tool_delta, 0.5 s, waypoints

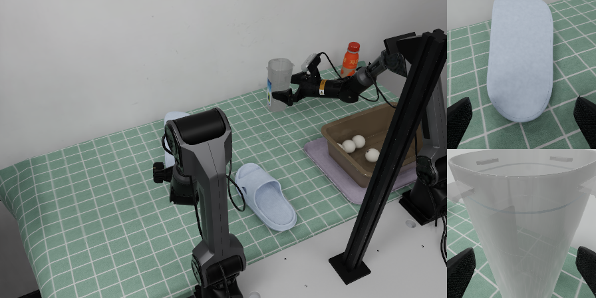R 189 785 1116, -83 29 48, 50 1 87, 99. L -114 805 776, -12 52 85, 99 8 9, 99. Camera 872, 0 69 72, 100 0 0

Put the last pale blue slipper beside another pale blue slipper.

R523501445500504499501 L500500500500500500501
